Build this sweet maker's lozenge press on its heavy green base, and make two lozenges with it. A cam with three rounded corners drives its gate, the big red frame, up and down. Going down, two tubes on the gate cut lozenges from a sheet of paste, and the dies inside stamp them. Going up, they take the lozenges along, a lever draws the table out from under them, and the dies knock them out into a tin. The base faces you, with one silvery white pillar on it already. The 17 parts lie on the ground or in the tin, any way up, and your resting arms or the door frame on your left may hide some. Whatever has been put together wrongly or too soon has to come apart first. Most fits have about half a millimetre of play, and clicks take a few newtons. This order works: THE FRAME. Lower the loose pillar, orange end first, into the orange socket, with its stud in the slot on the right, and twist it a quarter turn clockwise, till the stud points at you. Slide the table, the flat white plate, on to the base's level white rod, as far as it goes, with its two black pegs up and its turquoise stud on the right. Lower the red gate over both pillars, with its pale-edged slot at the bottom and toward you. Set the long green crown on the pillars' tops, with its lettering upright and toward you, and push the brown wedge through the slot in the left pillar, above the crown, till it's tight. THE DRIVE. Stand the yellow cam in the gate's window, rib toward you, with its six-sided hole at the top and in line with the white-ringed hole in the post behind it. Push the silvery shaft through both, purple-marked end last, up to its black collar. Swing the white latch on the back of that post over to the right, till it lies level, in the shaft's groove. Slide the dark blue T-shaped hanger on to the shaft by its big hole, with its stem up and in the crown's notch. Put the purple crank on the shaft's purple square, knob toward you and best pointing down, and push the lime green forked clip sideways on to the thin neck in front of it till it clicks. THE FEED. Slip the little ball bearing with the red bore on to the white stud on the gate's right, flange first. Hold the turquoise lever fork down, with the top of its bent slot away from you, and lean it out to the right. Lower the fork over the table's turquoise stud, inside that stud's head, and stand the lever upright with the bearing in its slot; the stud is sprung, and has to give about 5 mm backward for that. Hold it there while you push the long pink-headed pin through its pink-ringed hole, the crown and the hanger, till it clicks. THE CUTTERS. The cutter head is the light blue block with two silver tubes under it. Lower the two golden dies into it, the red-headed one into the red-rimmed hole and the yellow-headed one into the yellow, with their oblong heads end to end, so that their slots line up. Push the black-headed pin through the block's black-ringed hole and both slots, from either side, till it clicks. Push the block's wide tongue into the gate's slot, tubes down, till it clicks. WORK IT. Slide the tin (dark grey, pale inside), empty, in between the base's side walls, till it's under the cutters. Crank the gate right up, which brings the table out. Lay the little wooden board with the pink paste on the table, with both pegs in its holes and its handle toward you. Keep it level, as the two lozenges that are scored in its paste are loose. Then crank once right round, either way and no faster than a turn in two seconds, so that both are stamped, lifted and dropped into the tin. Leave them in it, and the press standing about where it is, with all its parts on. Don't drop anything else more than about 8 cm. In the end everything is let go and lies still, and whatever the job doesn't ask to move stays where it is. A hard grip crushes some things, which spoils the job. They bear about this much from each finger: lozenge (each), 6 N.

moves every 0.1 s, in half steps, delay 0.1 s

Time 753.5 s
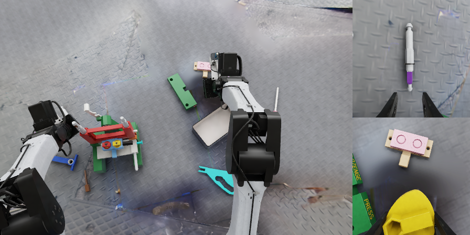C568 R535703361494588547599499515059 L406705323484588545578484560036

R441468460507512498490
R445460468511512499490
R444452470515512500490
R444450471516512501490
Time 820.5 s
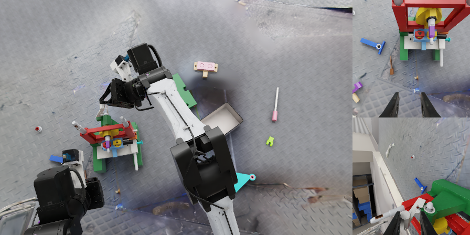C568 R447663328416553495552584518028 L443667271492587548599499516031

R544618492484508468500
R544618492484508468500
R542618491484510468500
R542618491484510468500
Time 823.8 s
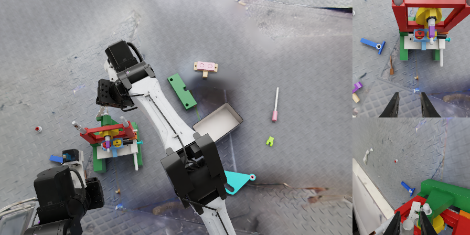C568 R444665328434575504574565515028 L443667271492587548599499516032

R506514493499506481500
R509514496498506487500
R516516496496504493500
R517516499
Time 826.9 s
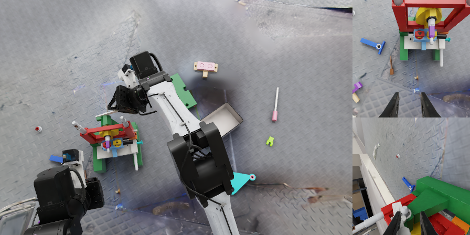C568 R450675327422563495562578511028 L443667271492587548599499516032

R526540497496502491500
R526538497496502491500
R524536496496502493500
R518526497496502493500
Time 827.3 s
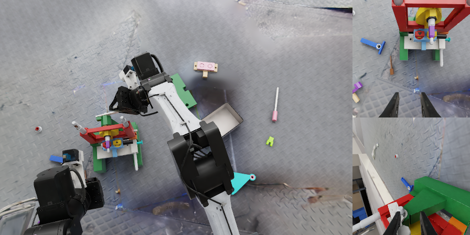C568 R451677327423563495562577511028 L443667271492587548599499516032

R514516496495502495500
R509508496
R507504496
R507504496
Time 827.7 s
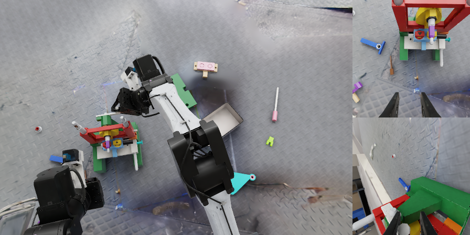C568 R452679328423564495563577511028 L443667271492587548599499516032

R507504496
R505502495
R505502495
R505502495
R505502495
R505502495
R505502497
R505502495
R505502495
R505502495
R507498498496502499540
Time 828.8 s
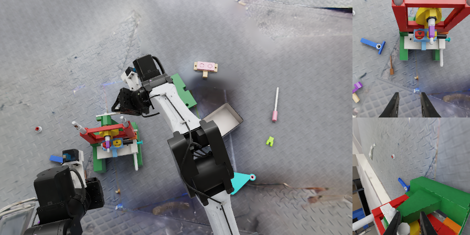C568 R452679328424564495564576511028 L443667271492587548599499516032

R509494498496502499540
R500482500499500502529
R480464503506496508508
R488454507507496510500
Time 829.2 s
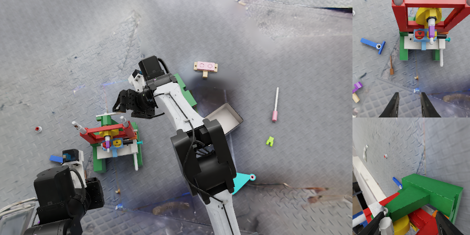C568 R457683327427569494568573505073 L443667271492587548599499516032

R494442507509496511500
R504434507509496511500
R512428508509496511500
R539438515518496501500
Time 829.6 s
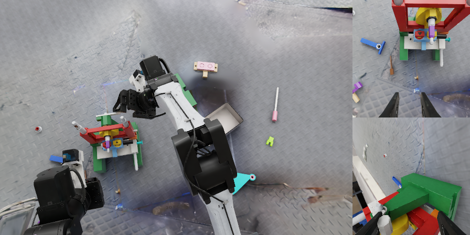C568 R458682327427568494568573506076 L443667271492587548599499516032

R564448524528494489500
R561456528529496487500
R574478538533498480500
R564488539537494481500
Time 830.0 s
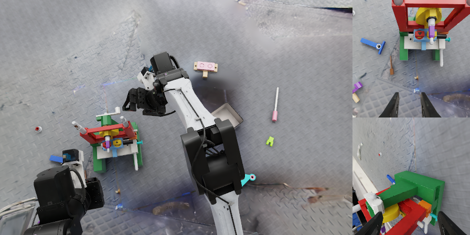C568 R469682329432574496573568509076 L443667271492587548599499516032

R535478537541488487500
R527474543545486488500
R527474551547484488500
R529472560551486490500
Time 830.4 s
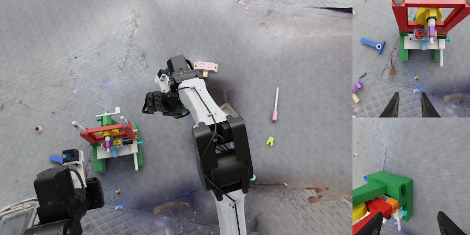C568 R483691330446584500583554516076 L443667271492587548599499516032

R537474569553488490500
R538480569553488488500
R532478571553486488500
R531476575556484487500
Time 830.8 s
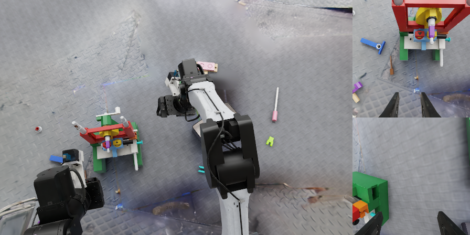C568 R494698333455589506587543523076 L443667271492587548599499516032

R532476578558484487500
R531478575555486489500
R533478574558486487500
R528472577558486487500
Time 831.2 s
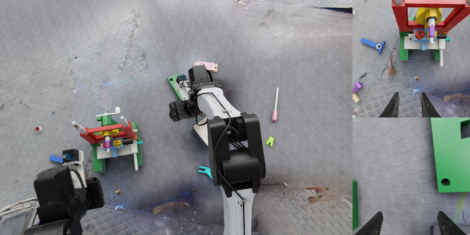C568 R506706335465593514590529532076 L443667271492587548599499516032

R522466575558486487500
R504446580554488494500
R499440577551490496500
R494438573548490499500
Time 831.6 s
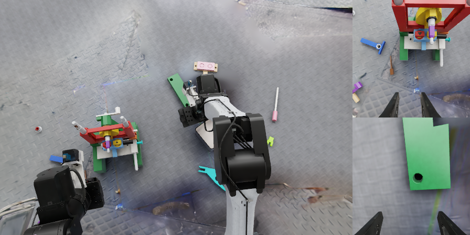C568 R515713336474594522591516538076 L443667271492587548599499516032

R493438569546492499500
R490438566544492500500
R486436565541492501500
R484434564539492503500
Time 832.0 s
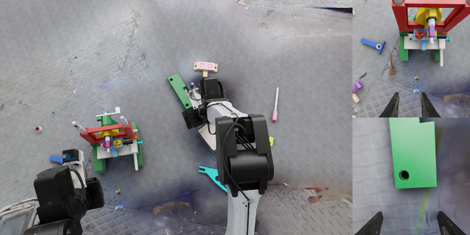C568 R519715336479594528591508542076 L443667271492587548599499516032

R481432565538494505500
R482434563538494505500
R482434562538494505500
R476432562535494508500
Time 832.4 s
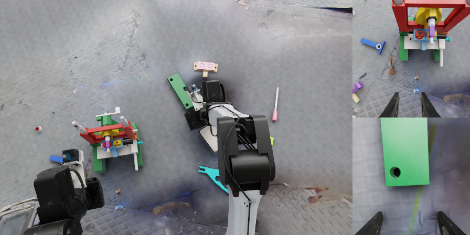C568 R522716337482593531590503543076 L443667271492587548599499516032

R472430563533494509500
R470430562531496509500
R466430559530494511500
R465430559530494511500
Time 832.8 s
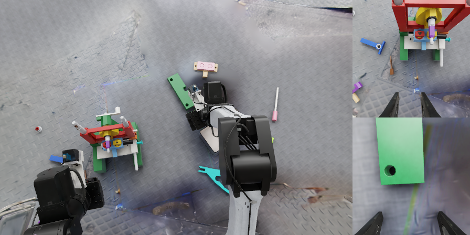C568 R523716337483593533590501544076 L443667271492587548599499516032

R465430559530494511500
R466434555528496510500
R473448544522496510500
R477470529514496508500
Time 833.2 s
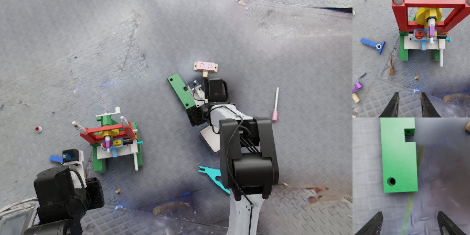C568 R522710342481589541590499544076 L443667271492587548599499516032

R481490515507498506500
R490496507
R495500505
hold
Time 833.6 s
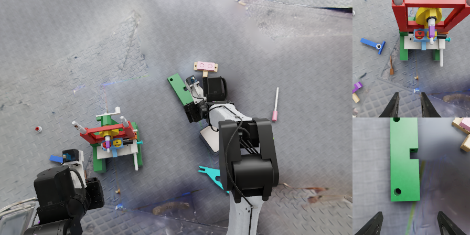C568 R519708344478587545589499546076 L443667271492587548599499516032

hold
R502504501
R502506499
R503506497
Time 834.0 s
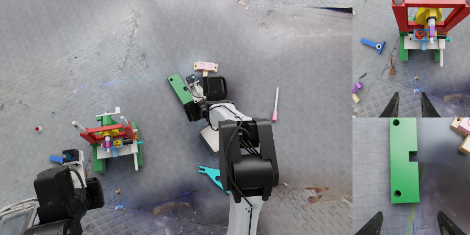C568 R519707345478586545589499545076 L443667271492587548599499516032

R503506497
R501508496
R501508496
R501508496
R496516501
R488526507496498499500
R480536511496496499500
R478542510496494499500
R485538502494496500500
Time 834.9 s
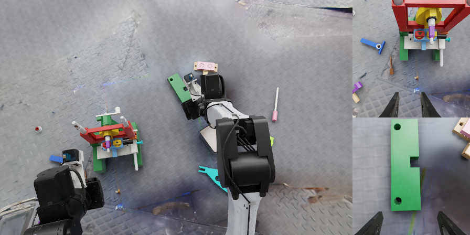C568 R517709347477586545589499546076 L443667271492587548599499516032

R491532504
R495526505
R495526503
R494528500
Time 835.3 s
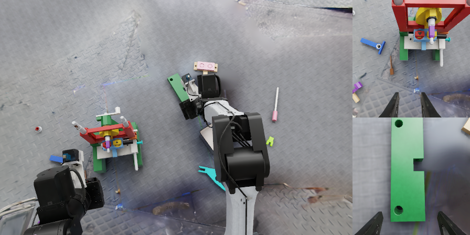C568 R516712349477587544588500547076 L443667271492587548599499516032

R493528502
R493528504
R495524503
R496518501
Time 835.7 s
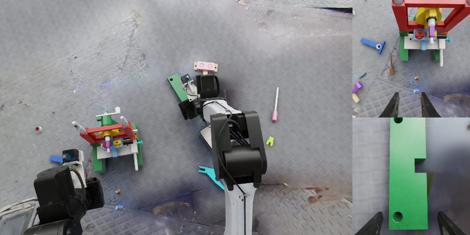C568 R515715349477587543588500547076 L443667271492587548599499516032

R498514499
R498510499
R498512499
R499512498
R499510498
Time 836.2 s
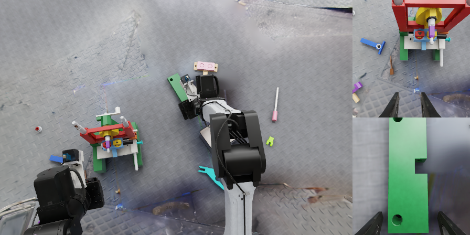C568 R515716350477587543588500547076 L443667271492587548599499516032

R499508498
R499504498
R499504498
R499504498
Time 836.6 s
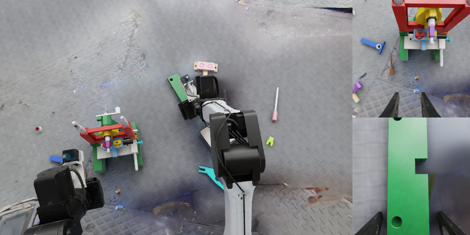C568 R515716350476587544588500547076 L443667271492587548599499516032

R499504496
R499504496
R499504496
R499504496
R499504496
R499504496
R499504496
R499504496500500500460
R499504496500500500460
R499504496498500499460
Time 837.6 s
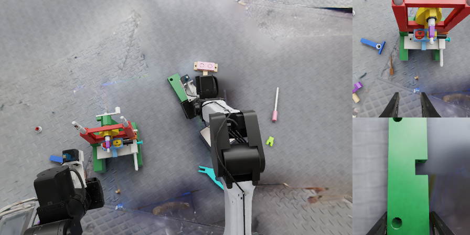C568 R515716350476587544588500547053 L443667271492587548599499516032

R502504494498500499460
R502504494498500499460
R502504494498500499460
R502504494
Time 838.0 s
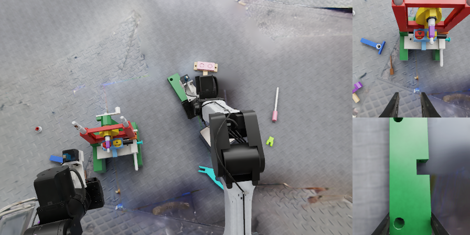C568 R515716350476587544588500547048 L443667271492587548599499516032

R502504494
R502504494
R502504494
R501504496
R502504494
R501504496
R502504494
R501504496
R502504494
R502504494
R502504494
R502504494
R502484494 L501496502499516498508
R502464494 L503494505499530496508
R502434494 L505488510498544493500
R502406492 L509478513498552491500
R520394481513490499490 L517470520498558491500
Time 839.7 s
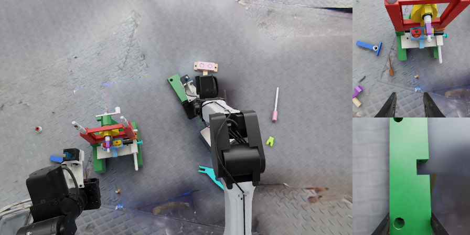C568 R515715348476588542588501547048 L442667272500588547600498505039

R540390478532482499490 L523466521498560491500
R534400499535482500490 L524476511498546491500
R534396518550476500490 L526472512498544491500
R531386530562472501490 L528466512496546491500
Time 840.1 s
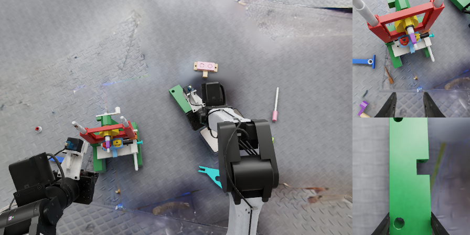C568 R518711336475589537585502552048 L443663276513588545598495482039

R521380508568464503490 L528452525497552489500
R515374506572462502490 L529446529497554489500
R504370509579460502490 L532442526495556488500
R494372507579458500490 L536442521492556485500
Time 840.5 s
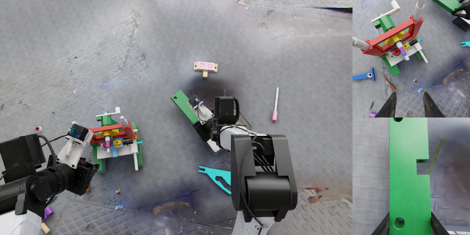C568 R523706327468583546578495562048 L445656282525588541591493460039

R482374503579458500490 L539440517490556485500
R477376500579458500490 L542440512490558485500
R470378496579460500490 L542442506488558484500
R465378492579460500490 L544442500486558484500
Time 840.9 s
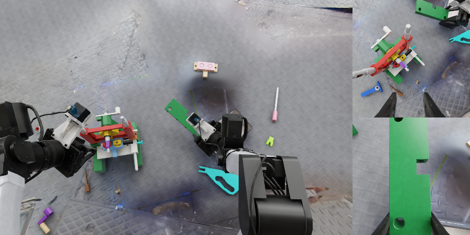C568 R520700317458572556566482573048 L447645291536588533579491439039

R459378490579460500490 L537462486486544484500
R453378489581460500490 L534482470485528485500
R464390509568470501490 L530498461485516485500
R459392507568470501490 L525498472491510489500
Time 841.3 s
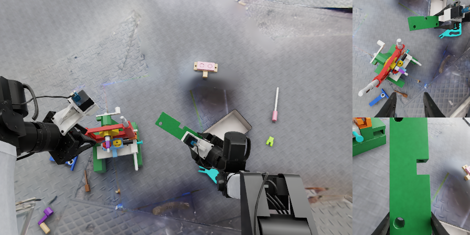C568 R515694307448559562555468577048 L449640293543587524566488426039

R450392500568468501490 L520496481495506490500
R455400498562472501490 L519496485495504490500
R448400493562472501490 L516496488495504490500
R443394494566472502490 L512498493498502493500
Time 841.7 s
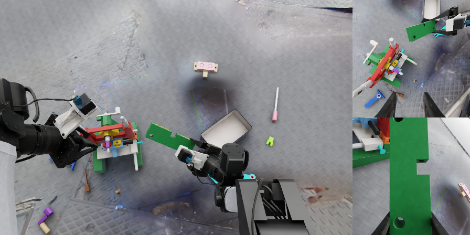C568 R509690301440549563546456577048 L451640291546587520563484424039

R449400498560474502490 L507500498
R443398494562474503490
R441396494565474504490
R447404495560476502490
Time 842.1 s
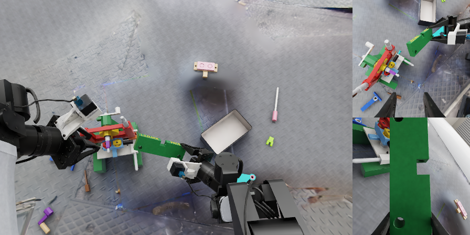C568 R501685296432540562536445575048 L452639290548585519562482424039

R441406496559476504490
R437406495561476505490
R443416494555480505490
R440414498555482505490
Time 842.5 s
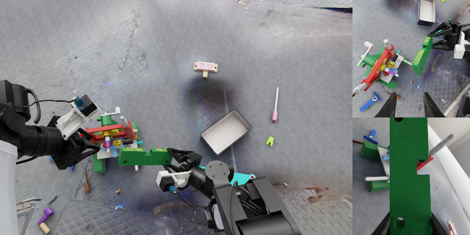C568 R491679290423530556526434570048 L452640290548585519562482424039

R436406505559484506490
R443412509554486507490
R441408518554486507490
R438402528556488508490
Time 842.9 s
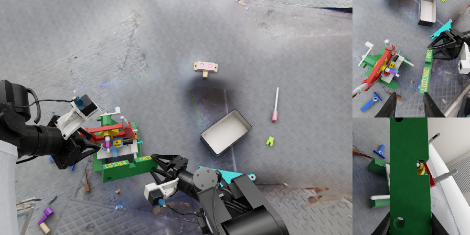C568 R481675286416522549517424563048 L452640290548585519562482424039

R437404530554488509490
R440402535551488510490
R448404543547492509490
R452406545543492510490
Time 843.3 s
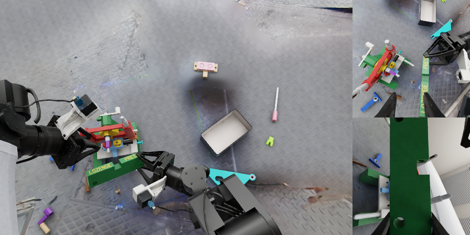C568 R472669287411514543512416552048 L452640291548585519562482424039

R458414538537492509490
R473426528531496509490
R478428525529496508490
R480426526528496510490
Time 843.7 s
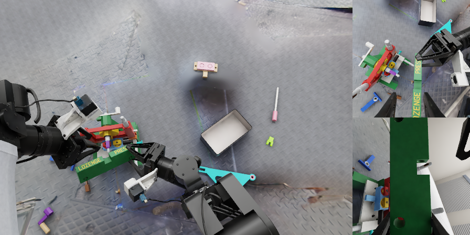C568 R466665291409511541510412546048 L452640291548585519562482424039

R479422529528496510490
R480420527530496511490
R483424524528496510490
R483424522528496512490
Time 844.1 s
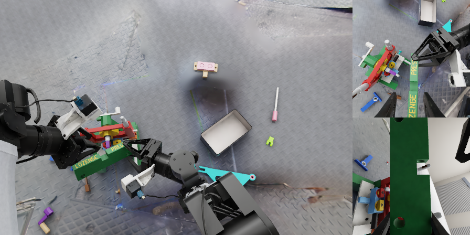C568 R464664294409511539508410544048 L452640291548585519562482424039

R481422522526496512490
R483424522526496512490
R486428519524498511490
R491432516524498511490
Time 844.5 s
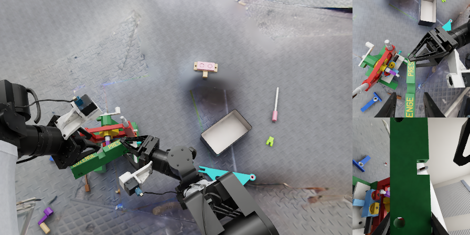C568 R462662295408510538508410542048 L452640291548585519562482424039

R494434515524500511490
R494432515524500511490
R494432515524500511490
R494432515523500513490
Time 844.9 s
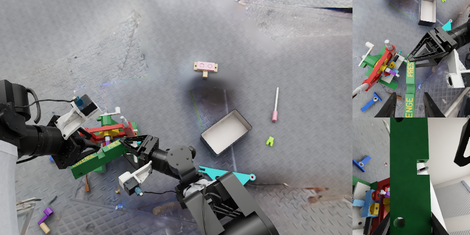C568 R462662295408510537507409542048 L452640291548585519562482424039

R494436513521500512490
R498452508516500509490
R501470504511500505490
R501486502
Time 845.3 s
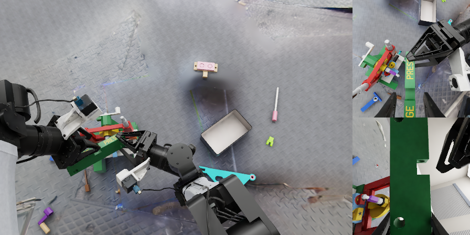C568 R461655297407503537511407534048 L452640291548585519562482424039

R501496502
hold
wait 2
L506510500498500501500
L512520501
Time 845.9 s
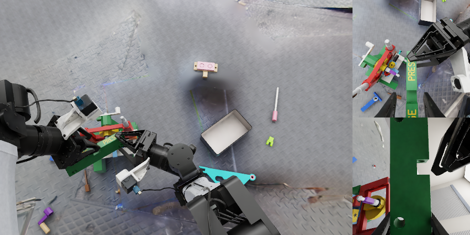C568 R461653297407501537512406532048 L452640290548586519562482424039

L516530502
L517528507
L510514509
L508506515508498502500
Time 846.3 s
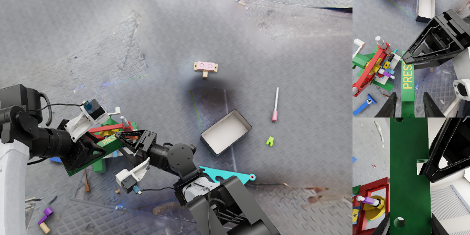C568 R461653297407501537512406532048 L454646289549586515562478424039

L506502514508498502500
L509504511506498502500
L509506511
L507506510
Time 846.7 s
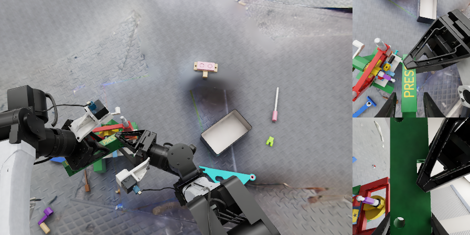C568 R461653297407501537512406532048 L456648290548586516562479425039

L507506510506500502500
L506502508506500502500
L504498507506500502500
L502492507506500502500
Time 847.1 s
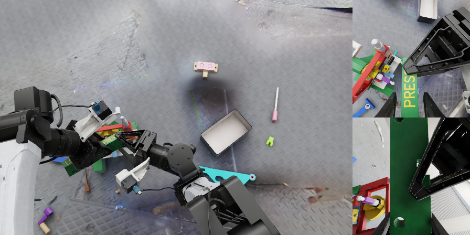C568 R461653297407501537512406532048 L457650291548586516562479425039

L501490504
L501490504
L501490504
L501492502
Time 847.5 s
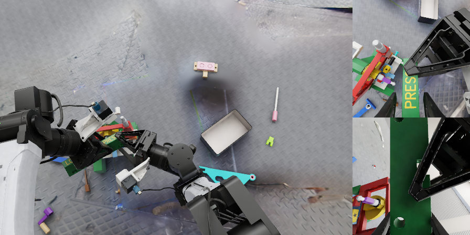C568 R461653297407501537512406532048 L457650291548586517562480425039

L501496502
hold
hold
L500502500500500500461
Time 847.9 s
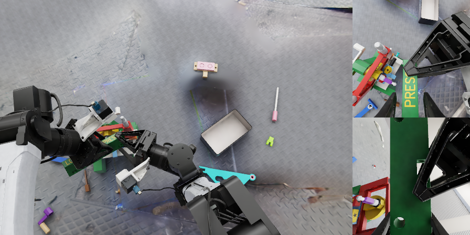C568 R461653297407501537512406532048 L457649292547586518563482424039

L500502500500500500461
L500500500500500500483
L500502500500500500483
L500502500500500500482
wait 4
R500502500498500499516
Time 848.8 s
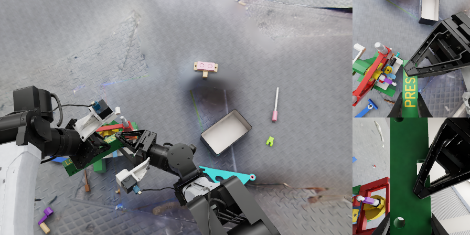C568 R461653297407501537511406532048 L457649292547586518563482424018

R500500500500500500516
R500500500500500500515
L500496500
R501504498 L502496501
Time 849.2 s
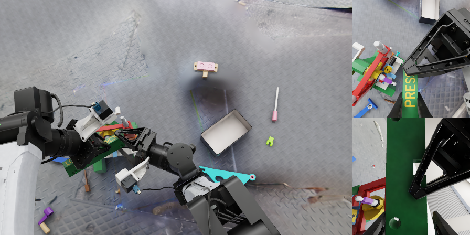C568 R461653297407501537512406532063 L457650292547586518563482424018

R501504498 L502496501
R501504498 L502496501
R502504499 L502496501
R502504499 L502496501
R501504498 L500496500
R501504496 L500496500
R501504498 L502496501
R502504499 L501496502
R501504498 L500496500
R501504498 L500496500
L500496500
L500496500
L500496500
L502496501
R519502493
R540504484
R554504478
R557494477502500501500
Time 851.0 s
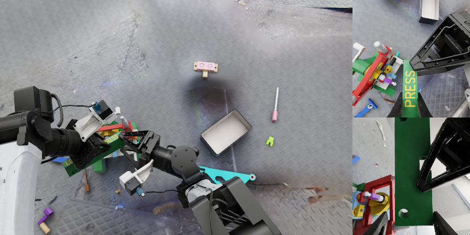C568 R465655295408503538511406534063 L457650292547586518563482424018

R537496488490502507500
R521502498476504512500
R510512509464506517500
R510520515455508518500
